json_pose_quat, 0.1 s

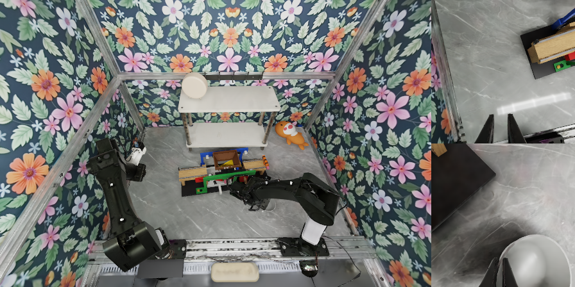R 217 -160 34, 32 -46 -83, -62 -76 18, 7. L 249 386 252, 41 -11 -91, -22 -98 3, 17. Camera -125 84 908, 63 -1 -78, -2 -100 0
{"right": {"position": [0.217, -0.160, 0.034], "rotation": [0.175, 0.909, -0.296, 0.234], "gripper": 0.007}, "left": {"position": [0.249, 0.386, 0.252], "rotation": [0.036, 0.971, -0.104, 0.214], "gripper": 0.017}}

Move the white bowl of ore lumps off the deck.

{"right": {"position": [0.209, -0.170, 0.034], "rotation": [0.200, 0.907, -0.291, 0.228], "gripper": 0.000}, "left": {"rotation": [0.036, 0.970, -0.104, 0.215]}}
